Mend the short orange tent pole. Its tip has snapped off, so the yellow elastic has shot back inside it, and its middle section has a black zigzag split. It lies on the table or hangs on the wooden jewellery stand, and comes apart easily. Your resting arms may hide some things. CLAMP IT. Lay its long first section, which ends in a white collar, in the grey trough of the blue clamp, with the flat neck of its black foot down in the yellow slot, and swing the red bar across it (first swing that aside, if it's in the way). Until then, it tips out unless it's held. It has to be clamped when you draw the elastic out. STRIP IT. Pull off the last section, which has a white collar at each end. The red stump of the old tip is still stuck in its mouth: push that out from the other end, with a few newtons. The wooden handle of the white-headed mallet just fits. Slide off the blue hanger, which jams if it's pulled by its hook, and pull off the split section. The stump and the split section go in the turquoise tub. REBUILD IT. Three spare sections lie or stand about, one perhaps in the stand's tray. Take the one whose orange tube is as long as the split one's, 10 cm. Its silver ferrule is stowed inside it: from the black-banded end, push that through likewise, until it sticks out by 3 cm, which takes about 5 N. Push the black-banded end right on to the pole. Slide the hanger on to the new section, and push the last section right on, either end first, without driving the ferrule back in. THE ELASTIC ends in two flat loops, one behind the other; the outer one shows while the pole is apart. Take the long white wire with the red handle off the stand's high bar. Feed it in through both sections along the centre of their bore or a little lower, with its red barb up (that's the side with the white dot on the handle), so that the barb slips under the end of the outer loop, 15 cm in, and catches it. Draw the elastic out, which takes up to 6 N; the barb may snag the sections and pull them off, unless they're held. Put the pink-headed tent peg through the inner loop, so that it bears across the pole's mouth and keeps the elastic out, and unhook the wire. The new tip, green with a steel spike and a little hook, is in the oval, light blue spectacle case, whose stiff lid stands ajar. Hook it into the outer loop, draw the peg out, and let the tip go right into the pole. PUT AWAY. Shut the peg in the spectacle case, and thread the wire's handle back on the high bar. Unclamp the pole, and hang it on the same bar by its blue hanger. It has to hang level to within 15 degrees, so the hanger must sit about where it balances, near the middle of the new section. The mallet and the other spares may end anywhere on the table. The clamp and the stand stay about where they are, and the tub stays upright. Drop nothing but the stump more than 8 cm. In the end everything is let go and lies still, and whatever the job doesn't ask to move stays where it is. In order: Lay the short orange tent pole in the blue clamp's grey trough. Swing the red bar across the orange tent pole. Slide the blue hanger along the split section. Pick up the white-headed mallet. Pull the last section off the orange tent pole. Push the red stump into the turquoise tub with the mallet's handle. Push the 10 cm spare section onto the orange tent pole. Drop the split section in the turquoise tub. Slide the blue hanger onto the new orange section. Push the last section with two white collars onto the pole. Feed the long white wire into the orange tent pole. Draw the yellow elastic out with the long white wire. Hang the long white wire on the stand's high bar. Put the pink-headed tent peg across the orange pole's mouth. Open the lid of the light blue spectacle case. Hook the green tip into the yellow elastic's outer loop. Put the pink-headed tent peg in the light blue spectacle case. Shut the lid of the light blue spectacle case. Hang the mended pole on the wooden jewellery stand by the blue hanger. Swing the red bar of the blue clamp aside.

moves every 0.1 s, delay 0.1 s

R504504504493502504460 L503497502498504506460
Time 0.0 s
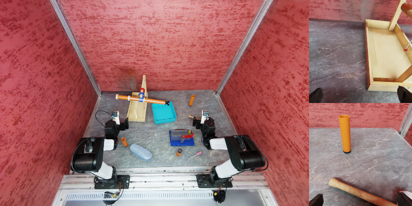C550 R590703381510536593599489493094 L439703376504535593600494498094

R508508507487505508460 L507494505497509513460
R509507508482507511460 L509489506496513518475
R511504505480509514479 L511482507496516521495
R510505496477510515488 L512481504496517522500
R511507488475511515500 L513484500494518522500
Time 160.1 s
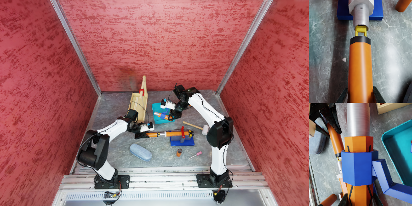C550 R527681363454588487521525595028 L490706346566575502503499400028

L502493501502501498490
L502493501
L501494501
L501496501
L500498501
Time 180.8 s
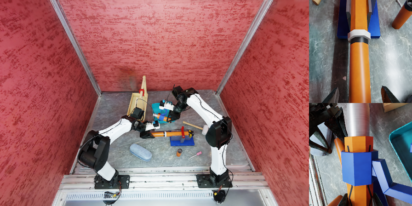C550 R523683358454586478523535591028 L497697346568573504502503400059

R484506476482504502490 L476472479507504501500
R485506477483504502490 L473478476508505502500
R484507476482503502490 L469479473509505503500
R483509474481503502490 L467483467510506504500
R483509473480503501490 L467488463510507505500
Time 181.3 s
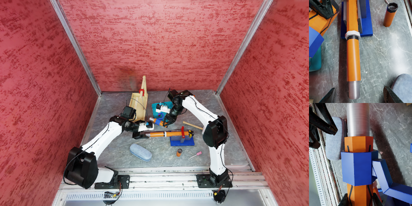C550 R518685351451580466526550583028 L488685339568572510496517402059

R484508474481503501490 L469494464509507505500
R482508472479504502490 L471497466511507506500
R480509469477504502490 L473500469514508507500
R484506476481503502490 L480503479516509508500
R489503485487502502490 L487505489518509508500
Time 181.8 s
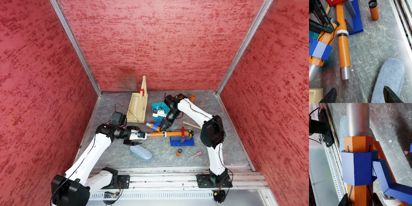C550 R512688342449571452528567569028 L480679327568571518486536408059

R494500492492502501490 L499508507519509507500
R498499494495501501490 L507509519520508506500
R499499494496501501490 L514505527522507505500
R499500495496500501490 L515503529521505503500
R499499496497500501490 L514501528519503503500
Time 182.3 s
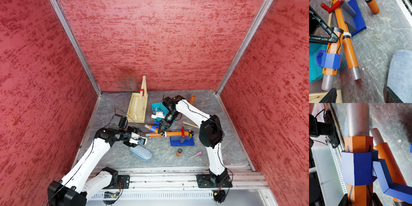C550 R511689340448569449529570565028 L483679332567570525473555421059

R499498497 L507502521513500502500
R499499498 L506501518511500502500
L505502515510499501500
L506503513509500501500
L505503512508500501500
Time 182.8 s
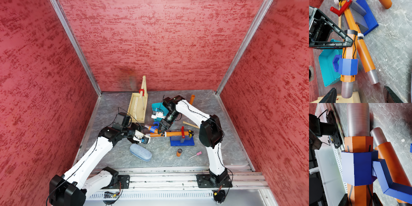C550 R510688340447567448529572564028 L487678337568566532470565431059

L505503512508499501500
L505503511507499502500
L505503511507499502500
L503503510506499502500
L500503509505498501500
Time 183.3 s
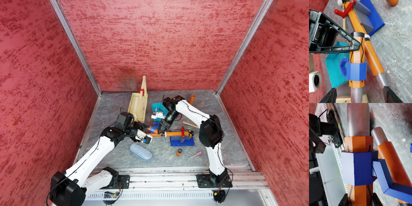C550 R510688340447567448529572564028 L490677340569564535468570436059

L498503506504498501500
L498504505502498501500
L497505504501497501500
L497505503501497501500
L497505503
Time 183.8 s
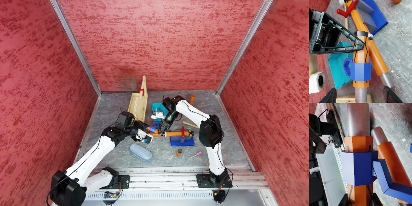C550 R510688340447567448529572564028 L490677341569563537468571438059

L498502502
hold
hold
hold
hold
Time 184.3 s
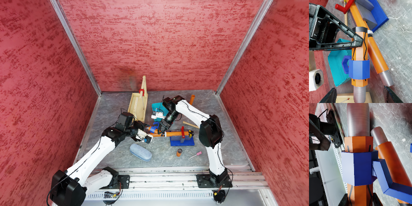C550 R510688340447567448529572564028 L490678342568563538469571437059

hold
L507506503499501502500
L513511507497502504500
L514513508497502504500
L513511511498501503500
